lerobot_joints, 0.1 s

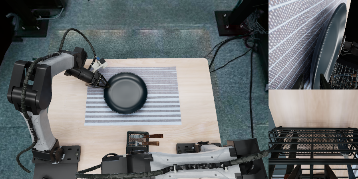R joints 94 92 71 -69 -2 6, -25 -31 113, -3 0 -100, 100 -4 -3, 38. L joints -12 126 76 -53 57 15, 305 103 23, -30 -79 -54, -18 -51 84, 26. Camera 36 -14 814, 30 -2 -95, -2 -100 1
{"right_j1.pos": 93.9, "right_j2.pos": 92.1, "right_j3.pos": 71.3, "right_j4.pos": -69.2, "right_j5.pos": -1.8, "right_j6.pos": 6.1, "right_grip.pos": 40, "left_j1.pos": -11.7, "left_j2.pos": 126.5, "left_j3.pos": 76.3, "left_j4.pos": -53.4, "left_j5.pos": 56.6, "left_j6.pos": 15.4, "left_grip.pos": 28}

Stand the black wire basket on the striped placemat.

{"right_j1.pos": 94.1, "right_j2.pos": 92.6, "right_j3.pos": 68.5, "right_j4.pos": -66.1, "right_j5.pos": -1.9, "right_j6.pos": 6.1, "right_grip.pos": 40, "left_j1.pos": -11.9, "left_j2.pos": 125.2, "left_j3.pos": 75.4, "left_j4.pos": -52.4, "left_j5.pos": 55.7, "left_j6.pos": 14.4, "left_grip.pos": 27}
